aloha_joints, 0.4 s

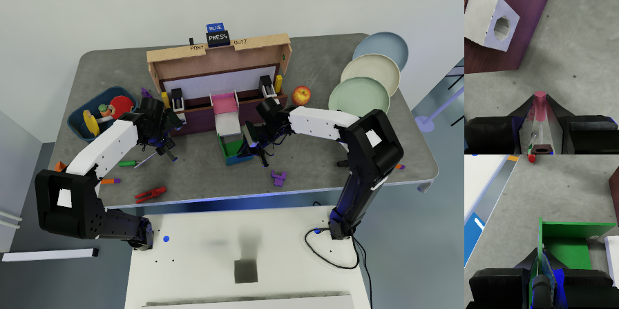R joints 33 101 62 -31 -41 -64, 249 -7 64, -16 69 -70, 97 24 1, 4. L joints -13 79 54 -43 -1 44, 297 237 80, 34 -7 -94, -80 -55 -25, 13. Camera -150 31 819, 47 -1 -88, -5 -100 -1
[-0.230, 1.387, 0.935, -0.744, -0.015, 0.764, 0.15, 0.581, 1.760, 1.085, -0.547, -0.723, -1.118, 0.04]

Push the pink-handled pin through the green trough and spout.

[-0.281, 1.402, 0.978, -0.730, -0.050, 0.407, 0.00, 0.581, 1.760, 1.085, -0.547, -0.723, -1.118, 0.00]
